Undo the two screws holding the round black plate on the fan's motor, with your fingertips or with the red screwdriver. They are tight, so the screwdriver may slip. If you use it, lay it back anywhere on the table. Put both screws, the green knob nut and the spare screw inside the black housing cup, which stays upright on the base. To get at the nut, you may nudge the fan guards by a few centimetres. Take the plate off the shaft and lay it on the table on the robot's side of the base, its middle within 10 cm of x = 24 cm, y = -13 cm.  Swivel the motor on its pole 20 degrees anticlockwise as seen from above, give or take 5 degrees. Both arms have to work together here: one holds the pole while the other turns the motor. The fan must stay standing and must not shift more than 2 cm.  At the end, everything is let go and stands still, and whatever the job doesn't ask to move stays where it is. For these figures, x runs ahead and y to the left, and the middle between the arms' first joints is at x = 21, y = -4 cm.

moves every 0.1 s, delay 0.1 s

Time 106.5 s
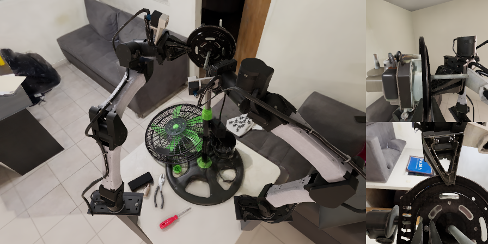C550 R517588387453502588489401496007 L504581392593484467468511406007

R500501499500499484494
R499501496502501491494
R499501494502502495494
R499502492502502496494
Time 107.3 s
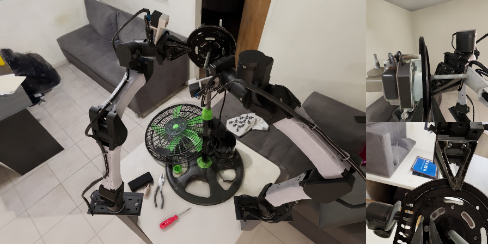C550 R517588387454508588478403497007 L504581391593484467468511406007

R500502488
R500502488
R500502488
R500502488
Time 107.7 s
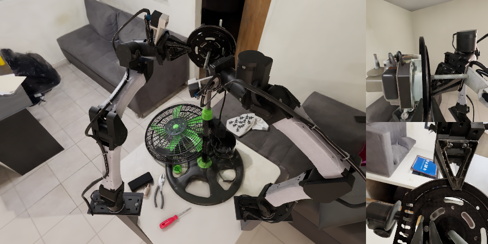C550 R517588387454508588477403497007 L504581392593484467468510406007

R499502488
R500502488
R500502488
R499502488
R499502488
R500502488
R500502488
R499502488
R501501495501499499494
R502500501502500500494
R503501505
R502501503499498494494
R502501502498498487494
R501500502497498482494
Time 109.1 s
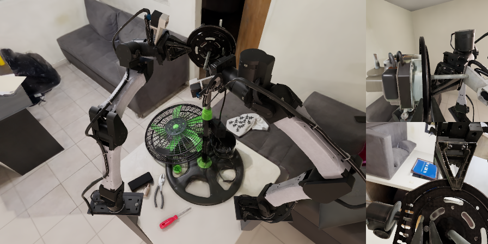C550 R517588386450515585472404500007 L504581392593484467468510406007

R501500502497498479494
R501500505498498478494
R501500505498498479494
R500500501500500485494
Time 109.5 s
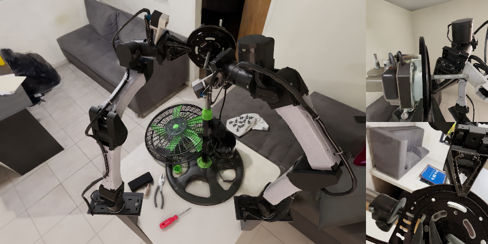C550 R518588386450531581453412505007 L504581392593484467468510406007

R499501499503501491494
R499501497503502495494
R500502495503503495494
R499502493503503496494
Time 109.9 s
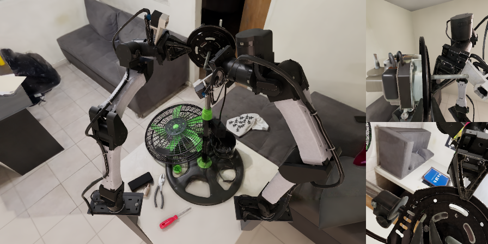C550 R517588386451532581450413504007 L504581392593484467468510406007

R499502490503503496494
R499502491502502496494
R500502493502502497494
R502500495502502498494
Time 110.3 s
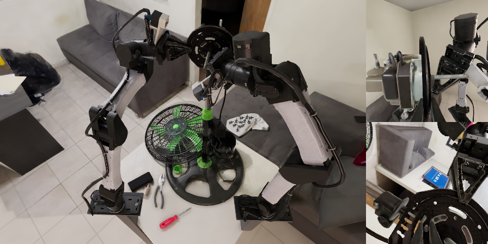C550 R517589385452533581449414505007 L504581392593484467468510406007

R501500496502502498494
R501499495502501498494
R501499495502502498494
R502499497502502499494
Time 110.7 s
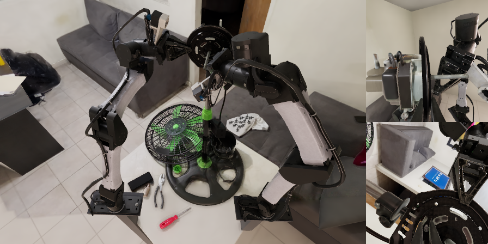C550 R516589384453533582448415505007 L504581392593484467468510406007

R503499498
R503498499
R501497498
R500498499
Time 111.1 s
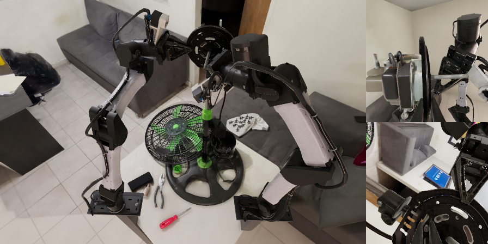C550 R517589384454533583447415505007 L504581392593484467468510406007

hold
hold
hold
R501503486 L500499500500500500490
R503505472
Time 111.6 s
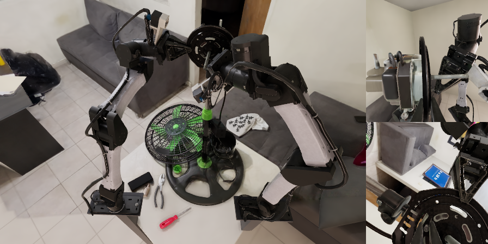C550 R517589383454533583447415504007 L504581392593484467468510406007

R512515468498501500494
R521521473496504501494
R522525481494506501494
R521530495492507500494 L500500499
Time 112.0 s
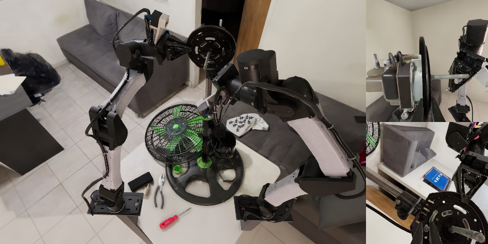C550 R521594371453534581446416504007 L504581392593485467468510406007

R521535507490509499494 L499500497
R523540513488509498494 L499500495
R516532510490506500494 L499500495
R516531508489505501494 L499500493
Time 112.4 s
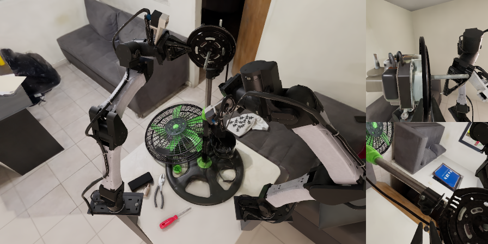C550 R530606374463543582444419518007 L504581391593484467468510406007

R518533507488505501494 L498500491
R521538509487506500494 L498500489
R514531506489504500494 L498500489
R513532506489504500494 L498500486
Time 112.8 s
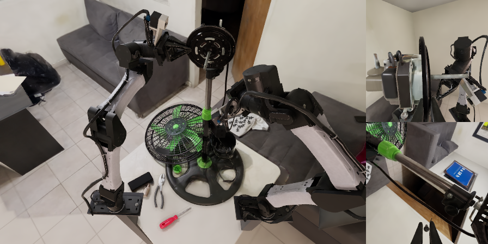C550 R537615377471551581444422529007 L504581391593483468469510405007

R515535508488504500494 L498500484
R519540510486506500494 L497500481
R512532508489504501494 L498499482501502502494
R511533508489503501494 L498499480502502503494
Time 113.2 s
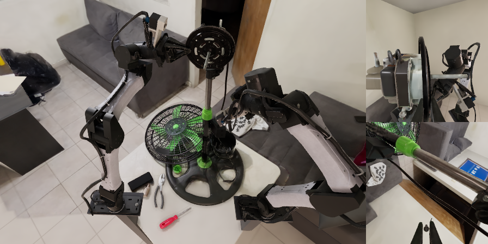C550 R544625381478560577445427541007 L504582390593482469470509405007

R513535510488503502494 L498499478502503503494
R516538513487504502494 L497500476502503502495
R509530510490501502494 L498500477503503502495
R508532511490500502494 L498500475503503503495
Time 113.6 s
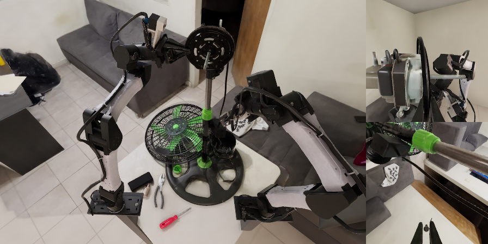C550 R551634385482567572449431551007 L503582389593481470471507405006

R509536515489500502494 L498500473504503503495
R513542517487501501494 L497500472504503503495
R507535514489500501494 L497500472505504503495
R507536514489499502494 L497499470506504503495
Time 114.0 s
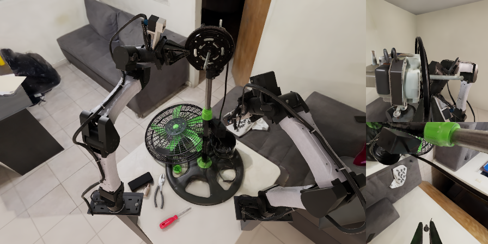C550 R556644389485573567451436559007 L503582388594480472472505404006

R510537516490500503494 L497500468506505504495
R514543518488501503494 L496499465507505504495
R508537513489499503494 L496499466507505504495
R508537512490499504494 L496499463508506504495
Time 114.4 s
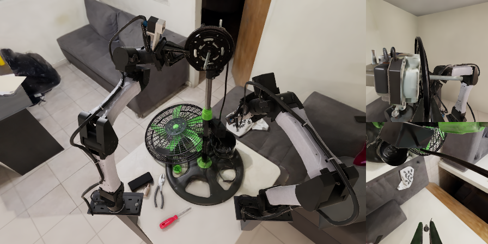C550 R561653394487577562454440565007 L503582388594478473473504404006

R510538514491499505494 L495499461509506505495
R513544516489500505494 L495500460508506505495
R509538512489499504494 L495499459510507505495
R508537511490499505494 L495500458510507506495
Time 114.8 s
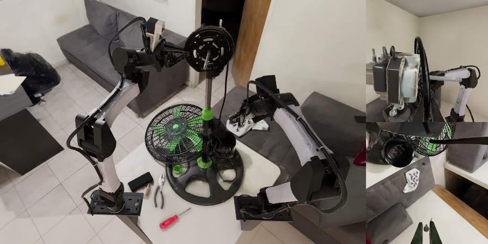C550 R566663399486581557457443570007 L503582387594477475475501403006

R509538513492499506494 L495500456510507506495
R513544515490500507494 L494500452512508506495
R508539509490499506494 L494500454512508506495
R507539509491499506494 L494500454512509506495
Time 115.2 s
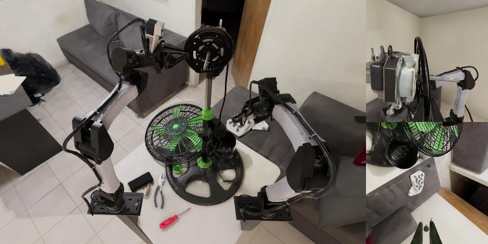C550 R571673405484584553461446574007 L502583385594477477476500403006

R507540511492500506494 L494500452512509506495
R510547513490501506494 L494501450512509506495
R507541508490501506494 L494500451512509506495
R505540508491501506494 L494500451513510506495
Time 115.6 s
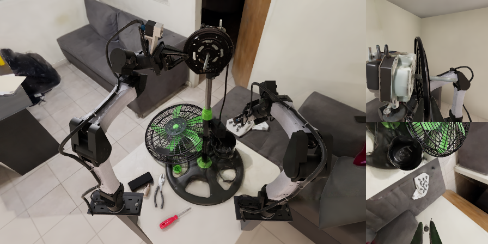C550 R574684410483586548464449578007 L502583383595477477477500403006

R504541510492501506494 L495500451512510506495
R505549511490501506494 L494501449512510506495
R504543505490501506494 L494500450512510506495
R501542505491502505494 L495501450512510506495
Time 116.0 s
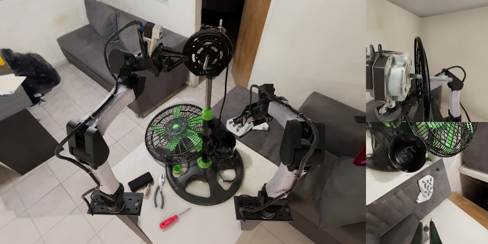C550 R576695414482588544466452581007 L501583381595477477477501403006

R498542509491502505494 L495501449511510506495
R497550510489503505494 L495501447512510505495
R498542508490503505494 L495501450512510505495
R495534512493504504494 L495501451512510505495
